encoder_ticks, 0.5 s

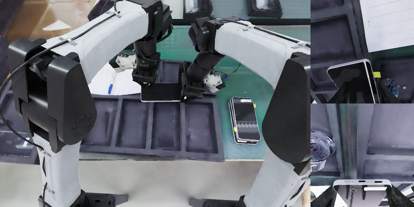R joints 16 116 91 -63 -19 102, 364 -69 87, -5 32 -95, -100 -7 3, 76. L joints -25 124 113 -79 0 -107, 377 48 118, -1 0 -100, 99 -15 -1, 46. Camera 54 2 572, 47 4 -88, 5 -100 -2
2230,3372,3088,1332,1834,3213,76,1758,3463,3333,1147,2050,835,46

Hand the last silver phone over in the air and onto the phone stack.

2065,3453,3189,1142,1896,2565,55,1858,3451,3275,1235,2003,1386,38
